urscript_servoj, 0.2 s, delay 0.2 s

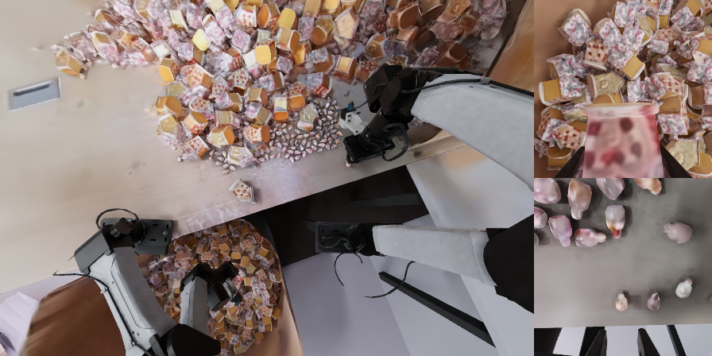R joints 3 93 56 -63 3 -16, 226 -306 51, -16 -7 -99, 33 -94 1, 26. L joints -134 169 49 54 -3 -1, -211 82 -290, -25 -33 -91, -74 67 -4, 56. Camera 69 -57 528, 19 0 -98, 3 -100 1
servoj([0.0574, 1.6161, 0.9830, -1.1031, 0.0584, -0.2774]) # right
rq_move(184) # right
servoj([-2.3429, 2.9485, 0.8619, 0.9378, -0.0474, -0.0156]) # left
rq_move(105) # left

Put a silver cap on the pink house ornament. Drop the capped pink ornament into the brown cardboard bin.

servoj([0.0617, 1.6168, 0.9890, -1.1092, 0.0537, -0.2719]) # right
rq_move(186) # right
servoj([-2.3749, 2.9634, 0.8658, 0.9514, -0.0040, -0.0023]) # left
rq_move(132) # left
